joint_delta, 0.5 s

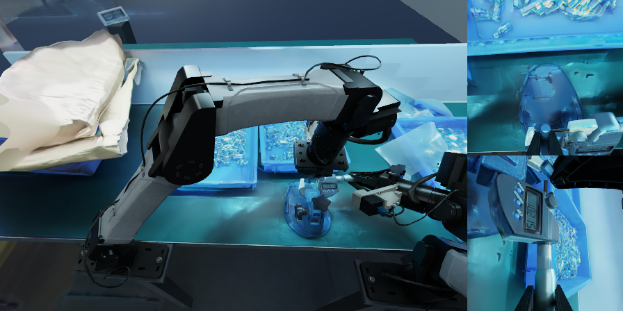R joints -14 45 4 -3 -56 -109, 208 -218 88, 59 71 -39, 49 6 87, 18. L joints -67 134 126 -80 -7 -67, 199 -108 107, 13 1 -99, 1 -100 -1, 9. Camera -121 28 542, 64 9 -76, 9 -99 -4

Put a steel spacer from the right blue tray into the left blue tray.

R500500500500500500496 L541263281605507549491
